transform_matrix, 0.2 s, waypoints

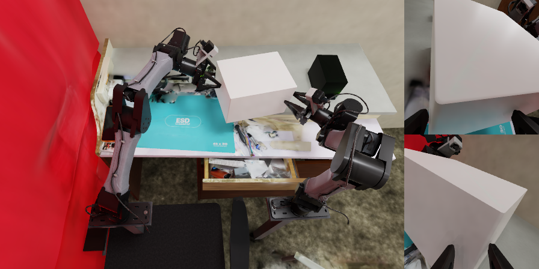R 335 -297 194, 67 74 0, 71 -64 29, 38. L 435 -44 196, -21 -93 -31, -94 10 32, 92. Camera -191 45 861, 50 -3 -86, -4 -100 1
right matrix: -0.215 0.708 0.673 0.335 0.195 -0.644 0.740 -0.297 0.957 0.291 0.000 0.194; gripper: 0.038
left matrix: 0.269 -0.941 -0.206 0.435 -0.362 0.099 -0.927 -0.044 0.893 0.324 -0.314 0.196; gripper: 0.092

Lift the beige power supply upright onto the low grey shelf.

right matrix: -0.227 0.706 0.670 0.336 0.202 -0.639 0.742 -0.298 0.953 0.304 0.002 0.197; gripper: 0.037
left matrix: 0.269 -0.940 -0.210 0.436 -0.367 0.102 -0.925 -0.047 0.891 0.325 -0.317 0.190; gripper: 0.091
